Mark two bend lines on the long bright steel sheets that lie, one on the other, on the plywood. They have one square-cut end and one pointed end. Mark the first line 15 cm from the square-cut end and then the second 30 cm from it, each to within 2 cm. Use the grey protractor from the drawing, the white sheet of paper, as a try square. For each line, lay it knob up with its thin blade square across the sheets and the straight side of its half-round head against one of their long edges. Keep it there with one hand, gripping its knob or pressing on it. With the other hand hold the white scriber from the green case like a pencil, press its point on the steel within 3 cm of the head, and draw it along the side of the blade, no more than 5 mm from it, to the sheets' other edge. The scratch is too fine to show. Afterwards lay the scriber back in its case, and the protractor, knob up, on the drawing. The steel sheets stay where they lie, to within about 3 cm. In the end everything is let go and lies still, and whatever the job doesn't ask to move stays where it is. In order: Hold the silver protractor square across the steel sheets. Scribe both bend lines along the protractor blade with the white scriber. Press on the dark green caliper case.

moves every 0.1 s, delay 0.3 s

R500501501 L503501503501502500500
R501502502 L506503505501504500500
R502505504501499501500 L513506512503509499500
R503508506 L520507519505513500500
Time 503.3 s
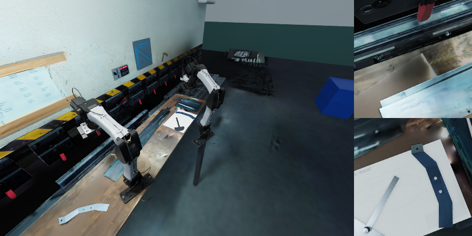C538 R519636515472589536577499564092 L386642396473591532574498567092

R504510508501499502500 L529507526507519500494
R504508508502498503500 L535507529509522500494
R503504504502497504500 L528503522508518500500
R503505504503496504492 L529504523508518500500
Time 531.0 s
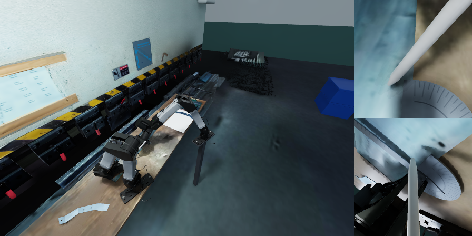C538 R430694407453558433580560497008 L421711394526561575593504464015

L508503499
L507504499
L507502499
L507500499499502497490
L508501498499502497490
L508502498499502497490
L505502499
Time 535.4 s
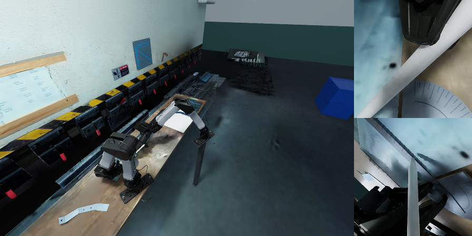C538 R427697403451554432576565498008 L423712393530561574593500462015

R504505497
R504505497
R504505497
R504505497
R504504498
R503504499
R503504500
R503503500
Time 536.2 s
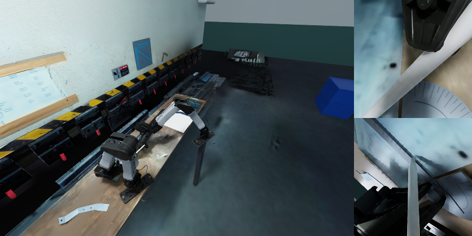C538 R427697402452554431576565498008 L423712393530561574593500462015

R503503500
R503503500
R503503501
R502504501
R502503501
R503503501
R502503501
R502504500
R502505499
R500505501
R499506503
R495506506
R491507509
R487507509
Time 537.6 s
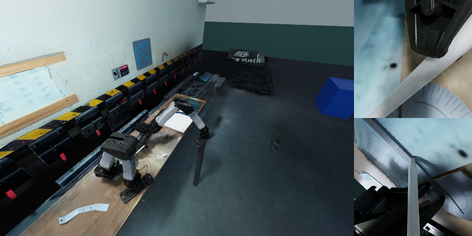C538 R427698402451554431575566498008 L423712393530561574593500463015

R487507509
R488507509
R488507509
R488507510
R488507510
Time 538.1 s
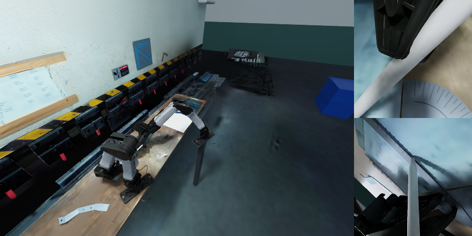C538 R422698404451554432575566498008 L423712394529561574593500463015

R488507510
R488507510
R488507510
R488507511
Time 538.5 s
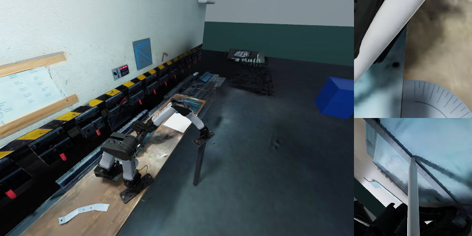C538 R418698405451554432575566498008 L423712394529561574593500463015

R488507511
R488508511
R488507511
R488508511
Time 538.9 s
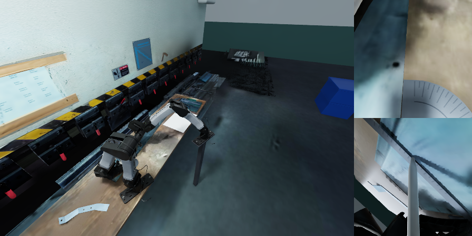C538 R414698407451554432575566498008 L423712394529561574593500463015

R488508511
R488508511
R488507511
R488507512
